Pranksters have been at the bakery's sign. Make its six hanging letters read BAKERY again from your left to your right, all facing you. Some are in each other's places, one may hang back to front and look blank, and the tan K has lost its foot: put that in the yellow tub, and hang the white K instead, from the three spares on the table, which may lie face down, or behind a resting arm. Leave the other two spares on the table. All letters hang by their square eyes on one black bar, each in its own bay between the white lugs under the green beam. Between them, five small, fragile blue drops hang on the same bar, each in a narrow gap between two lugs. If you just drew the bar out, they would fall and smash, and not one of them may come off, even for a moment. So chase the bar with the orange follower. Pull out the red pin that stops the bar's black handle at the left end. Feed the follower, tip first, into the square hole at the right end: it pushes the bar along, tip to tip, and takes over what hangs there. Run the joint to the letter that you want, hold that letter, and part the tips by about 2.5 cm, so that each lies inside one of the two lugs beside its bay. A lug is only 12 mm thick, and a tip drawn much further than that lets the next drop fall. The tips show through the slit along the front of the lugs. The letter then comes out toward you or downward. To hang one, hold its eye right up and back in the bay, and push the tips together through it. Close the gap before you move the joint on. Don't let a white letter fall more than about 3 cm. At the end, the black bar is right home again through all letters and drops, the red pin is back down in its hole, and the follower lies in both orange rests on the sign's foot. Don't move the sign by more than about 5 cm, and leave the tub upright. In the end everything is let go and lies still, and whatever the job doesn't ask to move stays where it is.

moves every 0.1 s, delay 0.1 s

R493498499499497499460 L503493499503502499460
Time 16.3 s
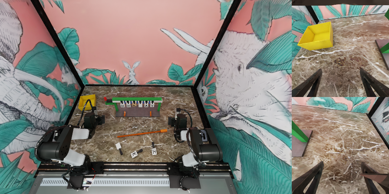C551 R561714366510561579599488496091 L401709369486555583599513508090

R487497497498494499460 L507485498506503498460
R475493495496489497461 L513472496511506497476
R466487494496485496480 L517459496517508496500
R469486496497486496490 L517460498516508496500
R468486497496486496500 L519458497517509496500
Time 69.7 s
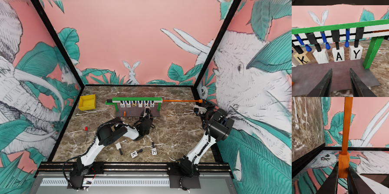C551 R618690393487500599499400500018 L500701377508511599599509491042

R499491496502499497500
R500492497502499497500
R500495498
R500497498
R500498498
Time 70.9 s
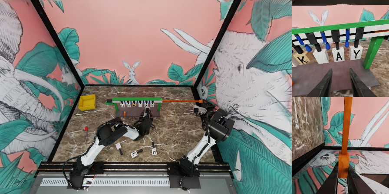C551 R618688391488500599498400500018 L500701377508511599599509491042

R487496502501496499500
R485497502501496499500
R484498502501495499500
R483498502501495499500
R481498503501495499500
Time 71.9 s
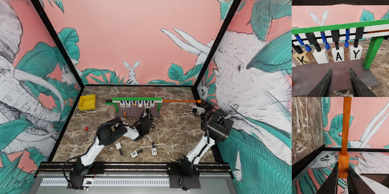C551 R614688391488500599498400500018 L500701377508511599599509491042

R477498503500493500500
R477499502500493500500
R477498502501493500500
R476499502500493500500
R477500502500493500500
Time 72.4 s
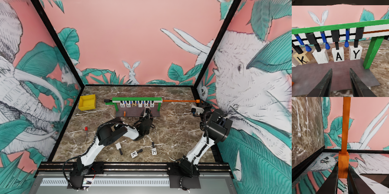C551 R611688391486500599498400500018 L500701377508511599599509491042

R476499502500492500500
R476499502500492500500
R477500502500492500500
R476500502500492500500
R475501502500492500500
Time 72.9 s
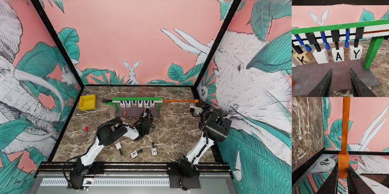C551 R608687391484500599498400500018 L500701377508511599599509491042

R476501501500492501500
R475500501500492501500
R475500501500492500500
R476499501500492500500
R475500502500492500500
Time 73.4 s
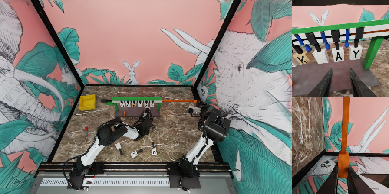C551 R605687391482501598498400500018 L500701377508511599599509491042

R475500501500492500500
R476501501500492501500
R476501501500492501500
R475501501500491501500
R475501501500491501500
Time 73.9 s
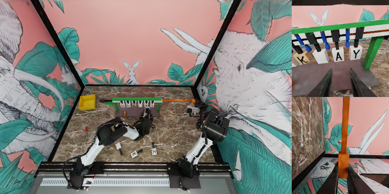C551 R603687392480501598498400500018 L500701377508511599599509491042

R475501500500492501500
R475500500500492501500
R477500500499492501500
R481500501500492500500
R483501500499493501500
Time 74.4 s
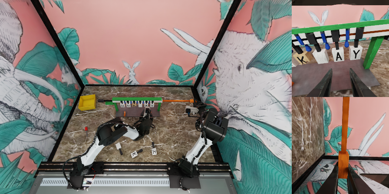C551 R600687392478500598497400500018 L500701377508511599599509491042

R484502500499493501500
R484502500499493501500
R484502500499493501500
R484502500499493501500
R484502500499493501500
R485502500499493501500
R487502500499494501500
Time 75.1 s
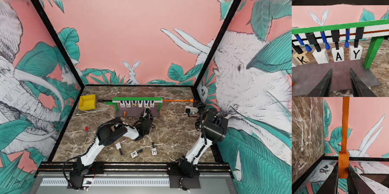C551 R598687392477500597497400500018 L500701377508511599599509491042

R491502500499496501500
R494502500499497501500
R496502500
R497502500
R498502500
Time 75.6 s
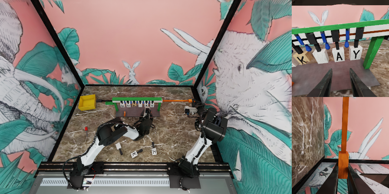C551 R596687392473500596497400500018 L500701377508511599599509491042

R498502500
R498502500
R499502500
R499502500
R499502500
R499502500
R499502500
R499502500
R499502500
R499502500
R497502501
R495502501
R495502501
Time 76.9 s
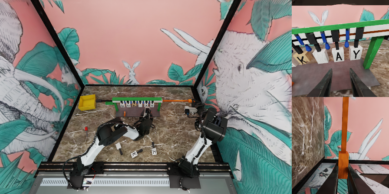C551 R595687392472500596497400500018 L500701377508511599599509491042

R498501500
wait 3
R502500500
R502500500
R502500501
R502500501
R502500501
R502500501
R502500501
R502500501
R502500501
R502500501
hold
hold
R503500500 L500500505500499499500
R505500500 L499500511501498498500
R505500500 L499499517501497498500
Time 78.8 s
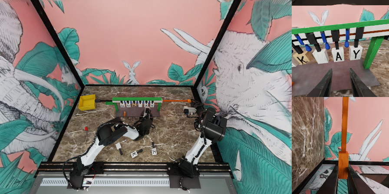C551 R594687392471501596498400500018 L501701377508511599599509491042

R505500500 L498499521502496497500
R505500500 L499499517502497498500
R505500501 L499499514501497498500
R505500501 L500498512501498498500
R505500501 L500497513501498498500
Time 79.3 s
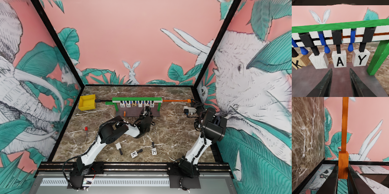C551 R594687392471501596498400500018 L500701382504510599600507495042

R505500501 L499498513501497498500
R505500501 L499501513501497499500
R504500501 L499501512
R503500501 L499501509
L498500507
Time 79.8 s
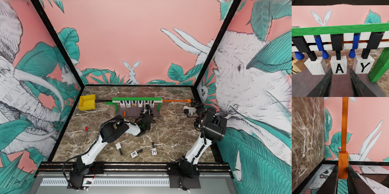C551 R594687392471501596498400500018 L500701386502508600600505497042

L499499505
L499500504
L500500504
L500500504
L500500504
L500501504
L499501504
L499501503
L499500503
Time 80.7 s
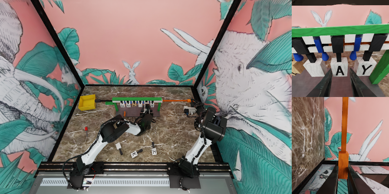C551 R594687392470501595498400500018 L500701387502508600600505498042

L499501502
L499500502
L499500502
L499500502
L499500502
L499500502
L499500502
L499500502
hold
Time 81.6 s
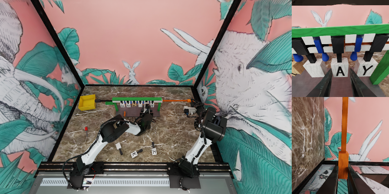C551 R594687392470501595498400500018 L500700387502508600600505498042

hold
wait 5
L500500500
L500500500500500500495
L500500500500500500495
L500500500500500500494
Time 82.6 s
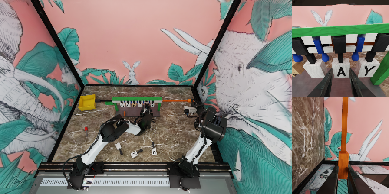C551 R594687392470501596498400500018 L500701387501508600600505498037

L500500500500500500494
L500500500500500500494
L500500500500500500494
L500500500500500500494
L500500500500500500494
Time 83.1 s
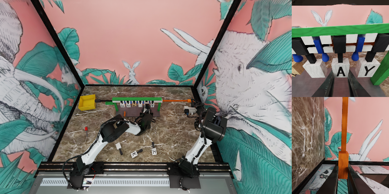C551 R594687392470501596498400500018 L500701387501508600600505498030

L500500500500500500495
L500500500500500500495
L500500500500500500507
hold
hold
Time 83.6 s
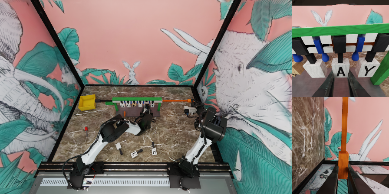C551 R594687392470501596498400500018 L500701387501508600600505498029

hold
R504500500 L500499500
R508500500
R508500500
R510500500
R512501499
R513502499
R510502499
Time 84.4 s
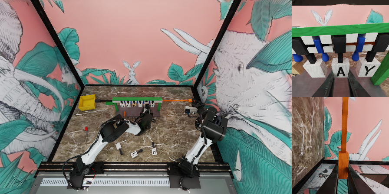C551 R597686393471500596497400499018 L500701387501508600600505498029

R509503499
R508503500
R507503500
R506503499
R505504499
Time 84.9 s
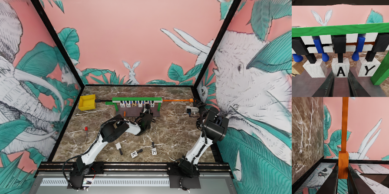C551 R598686393471500596497400499018 L500701387501508600600505498029

R505504499
R505503499
R505504499
R505504499
R506503499
R505503499
R505503499
R506503499
R505503499
R505504499
R505504499
R506504499
R505504499
R505503499
R505504499
R506503499
R505504499
R505504499
R505503499
R505503499
R505504499
R506504499
R506504499
R506503499
R507503499
R507503499
R506504499
R506503499
R507503499
R507503499
R506504499
R507503499
R506503499
R507503499
R507503499
R507503499
R506503499
R507503499
R506503499
R506503499
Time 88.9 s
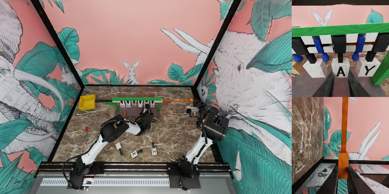C551 R598686393470500595497400499018 L500701387501508600600505498029

R506504499
R506503499
R505503499
R503502500
R502502500
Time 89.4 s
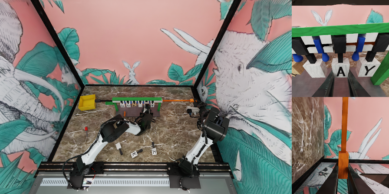C551 R600687392471500596497400499018 L500701387501508600600505498029

R502502500
R502503500
R502503500
R502502500
R501502500
hold
R501501500 L500501494499501501500
R500500500500500500500 L500503487498502502500
L500504475497505504500
L500505465497506505500
L500504458495509508500
L501503457493511509500
L499504465490512513500
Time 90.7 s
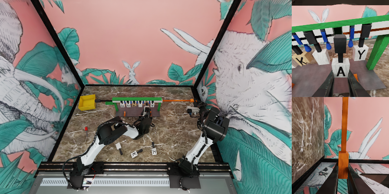C551 R600687393471500596498400499018 L499702377508513599599512491030

L498508474487513515500
L496515478484513518500
L494523477482514520500
L492527474480515521500
L489529472479515521500
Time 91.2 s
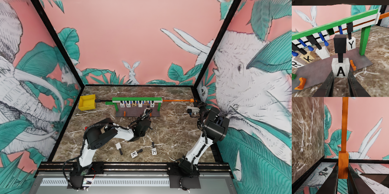C551 R600687393471500596498400499018 L498699368521531593592525471030

L487529470478514521500
L485528469478514521500
L482529466477513521500
L478529464476513521500
L475528463475512521500
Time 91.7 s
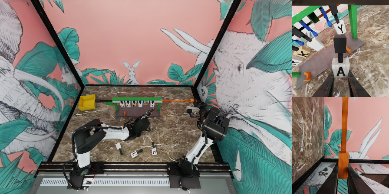C551 R600687393471500596498400499018 L496702360527554580581532451030

L473526462475511520500
L472524462474510519500
L472519462474509518500
L472514461474509517500
L470512459474508516500
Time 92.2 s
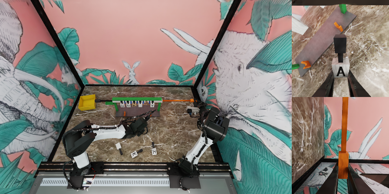C551 R600687393471500596498400499018 L489706349522579557567530432030

L467511457473507516500
L466510456472506516500
L464507455471505516500
L463505453471504516500
L463503453472504515500
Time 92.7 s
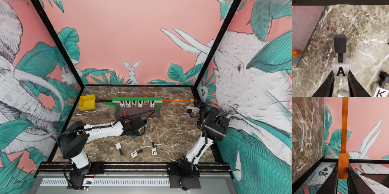C551 R600687393471500596498400499018 L480707337513595529557517419030

L464502454473503515500
L467506459476502513500
L470510464479501512500
L477520473485501510500
L481526480489501508500
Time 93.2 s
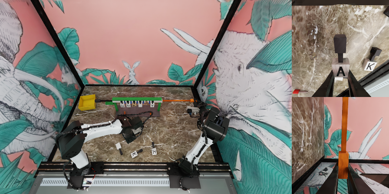C551 R600687393471500596498400499018 L472708325504600504553501415030

L483531484491500508500
L486528488493500507500
L489527491494500506500
L489525492495500506500
L488525492495500506500
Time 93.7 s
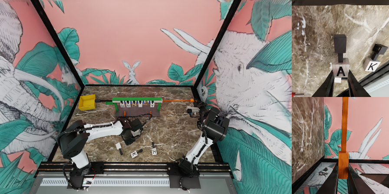C551 R600687393471500596498400499018 L471713323503600500552499415030

L487525492495500507500
L487523492495499507500
L487522492495499507500
L487523491495499507500
L486521491495499507500
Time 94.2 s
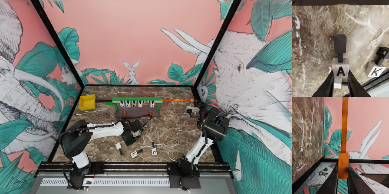C551 R600687393471500596498400499018 L472716324504600501552499415030

L486519491495499507500
L486516491495499507500
L486515490495499507500
L485515490494499508500
L485515490494499508500
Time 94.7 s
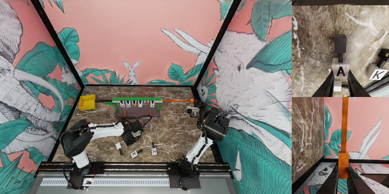C551 R600687393471500596498400499018 L472718324504600501552499415030

L485515490494499508500
L485514490494499508500
L485514490495499508500
L485514490495499508500
L485514490495499508500
L485514490495500508500
L485514490495500508500
L485512491495500507500
L487509491496499506500
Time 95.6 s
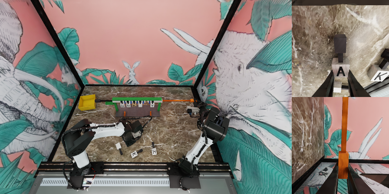C551 R600687393471500596498400499018 L471719323502600500552499415030

L487509492496499506500
L487509492496499506500
L488509492496500506500
L488509492496500506500
L488509492496500506500
L488509492496499506500
L488509492496499506500
L489507493496499505500
L490506494497500504500
L491505494497500504500
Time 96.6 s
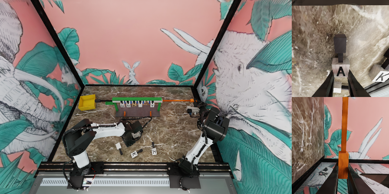C551 R600687393471500596498400499018 L470720323501600499552499415030

L491505494497499504500
L492505495497499504500
L492505495497499504500
R497501500 L492505495497500504500
R494501499500499500500 L492505495497500503500
R493502499 L492505495497499503500
R490502499500498500500 L492505495497499503500
R487502498 L493505495497499503500
R487502498499498501500 L493504495498500503500
R486502498499497501500 L493504495498500503500
R483501498500496500500 L493504495498500503500
R481501498500496500500 L493504495498500503500
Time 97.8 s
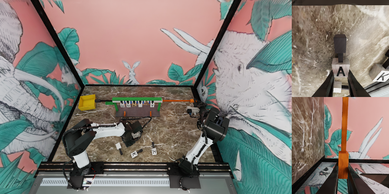C551 R600687392471500596498400500018 L470720323500600498553498415030

R479501498500496500500 L493504495498500503500
R478500498500495500500 L494504496498500503500
R478500498500495500500 L496503497498500503500
R476500498500494500500 L497502498
R475500497499493500500 L498501499
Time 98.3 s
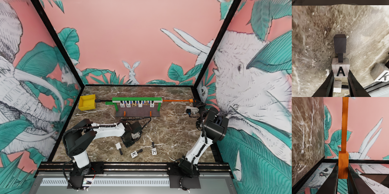C551 R598687393471500596498400499018 L469721322499600497553498415030

R475500497499493500500 L498501499
R476500497499493500500 L498502499
R476500497499493500500 L498501499
R476500497499493500500 L498501498
R476500497499493500500 L498501499
R478500497499493500500 L498501499
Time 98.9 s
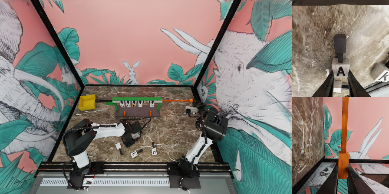C551 R597687393472500596498400500018 L469721322499600497553498415030

R483500497500494500500 L498501499
R490500497500495500500 L498501499
R493500497500496500500 L498501499
R493500497500496500500 L498501498
R493500497500496500500 L498501499
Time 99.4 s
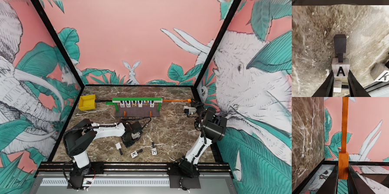C551 R594687393470500595498400500018 L469721322498600497553498415030

R493500497500496500500 L498502499
R493500497500496500500 L498502499
R493500497500496500500 L498502499
R494500497500496500500 L498502499
R496500497500496500500 L498502499
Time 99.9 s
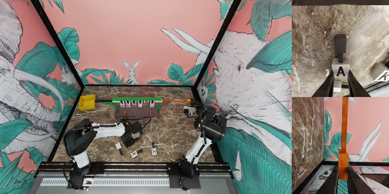C551 R593687393469500595498400500018 L469721322498600497553498415030

R496500498500497500500 L498501499
R497500498 L498501499
R498500499 L498501499
L498501499
L498501499
L498501499
L498501499
L498501499
R494500499500498500500 L498501499500500500517
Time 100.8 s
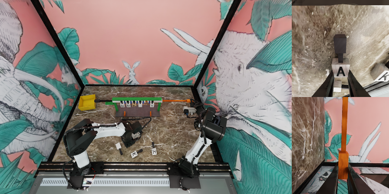C551 R593687392467500595498400500018 L469721322498600496553498415030

R488500499500497500500 L498501499500500500517
R482500499499495500500 L500501499500500500511
R477500499499494500500 L501501498
R478501499499495500500 L501491499
R483501500500496500500 L502481499
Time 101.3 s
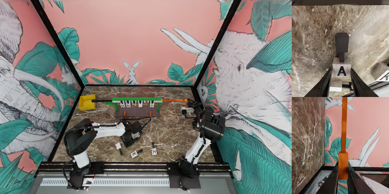C551 R586687392462500592498400500018 L468721322496600496553498415045

R490501500 L505467502503499498496
R494501501 L513454508507499495500
R498501501 L520454515514497491500
L523460520520494489500
R502501501 L524470524525492488500
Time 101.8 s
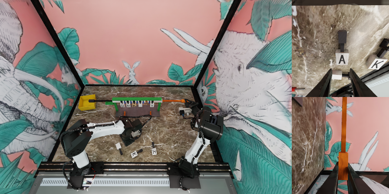C551 R581687392458500591498400499018 L468713322495600498554500416043

R503501501 L527475529528490487500
R504501501 L530477536531488485500
R504501501 L530478539531487483500
R504501501 L531477541532486481500
R504501501 L531474543532486480500
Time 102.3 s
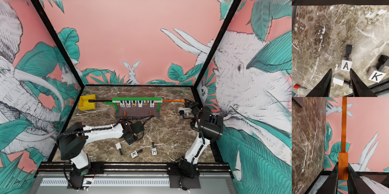C551 R581687392457500590498400499018 L473709328500597523561518423043

R504501501 L533471544532485478500
R504501501 L533469545532485477500
R504501501 L532470546532484476500
R504501501 L530471545532484476500
R504501501 L529472546531484475500
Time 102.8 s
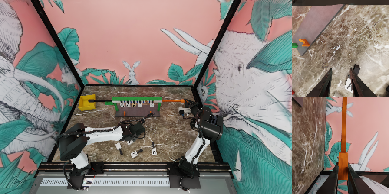C551 R581687392458500591498400499018 L478707339508586551574529439043

R503501501 L528474545530484475500
R503501501 L527473546529483474500
R503501501 L526471547529482472500
R503501501 L524470547529482471500
R503501501 L520470548528482471500
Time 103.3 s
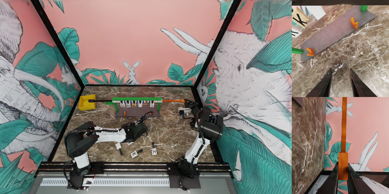C551 R581687392458500591498400499018 L484709351511566574588528461043

R503500501 L516469549525483474500
R502501501 L513466546521485477500
R502501501 L512464542519487479500
R502501501 L515460534516490481500
R502500501 L515461529515492483500
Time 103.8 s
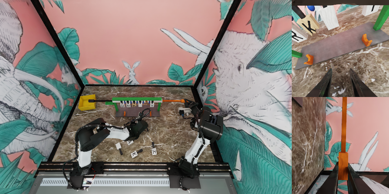C551 R581687392458500591498400499018 L485711364507553584595522478043

R502501501 L513464526513493485500
R502501501 L511467525511493486500
R502500501 L509468523510494487500
R502501501 L509468521510494487500
R502501501 L509469518510495488500
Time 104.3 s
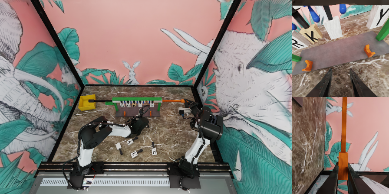C551 R581687392458500591498400499018 L486709368506551586596519482043

R502501501 L510470518510495488500
R502500501 L510470519510495488500
R502500501 L510469518510495488500
R502501501 L510469516510495488500
R502500501 L510469513510496489500
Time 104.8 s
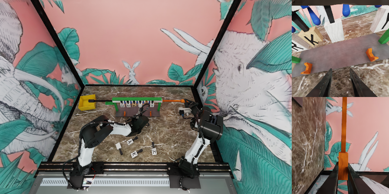C551 R581687392458500591498400499018 L486709371505550586597518484043

R502501501 L509470512510496489500
R502500501 L509470511510496489500
R502500501 L509470511510496489500
R502501501 L509470511509496489500
R502501501 L509470511509496489500
R502500501 L509470511509497489500
R502501501 L509471511509497490500
R502501501 L509471511509497490500
